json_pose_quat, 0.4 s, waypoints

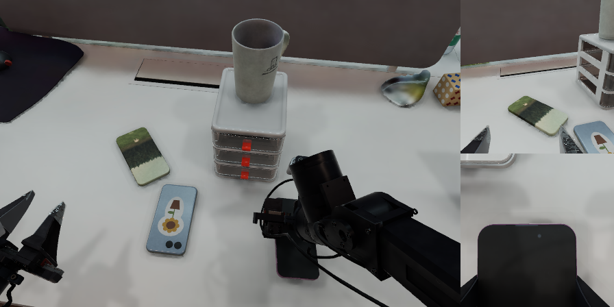R 336 -128 58, 43 16 -89, 9 -99 -13, 70. L 252 249 174, 98 -20 -3, -20 -98 -3, 45. Camera 74 -48 601, 58 8 -81, 14 -99 0
{"right": {"position": [0.336, -0.128, 0.058], "rotation": [0.076, -0.971, -0.027, -0.224], "gripper": 0.070}, "left": {"position": [0.252, 0.249, 0.174], "rotation": [0.061, 0.714, -0.084, 0.693], "gripper": 0.045}}

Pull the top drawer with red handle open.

{"right": {"position": [0.339, -0.143, 0.130], "rotation": [0.316, -0.920, 0.048, -0.227], "gripper": 0.050}, "left": {"position": [0.284, 0.159, 0.190], "rotation": [0.028, 0.787, -0.059, 0.613], "gripper": 0.039}}
